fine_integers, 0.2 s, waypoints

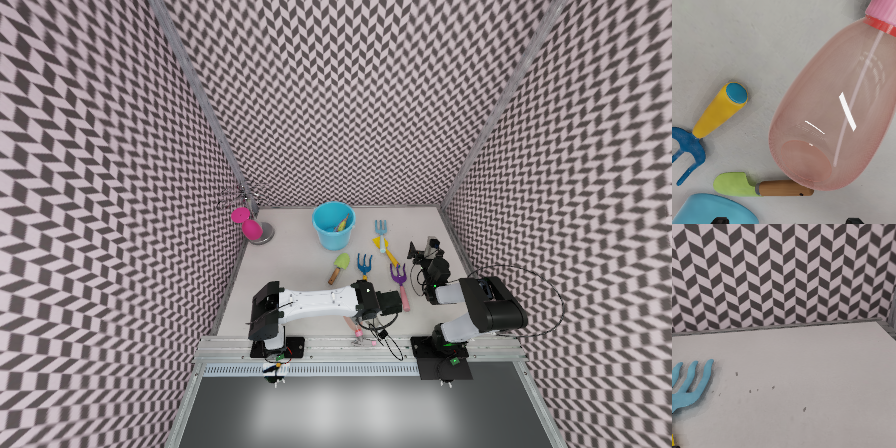R 378 -308 137, 99 -8 -11, -8 -100 -2, 93. L 113 -3 146, 34 1 -94, -60 77 -21, 52. Camera -113 67 888, 64 1 -77, 0 -100 -2
37779,-30805,13722,23058,-1118,20726,9300,11345,-254,14561,-9497,26413,-1597,5204

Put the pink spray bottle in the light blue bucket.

37781,-30801,13733,23055,-1118,20731,9300,8147,34,13448,-7314,27477,-183,5463
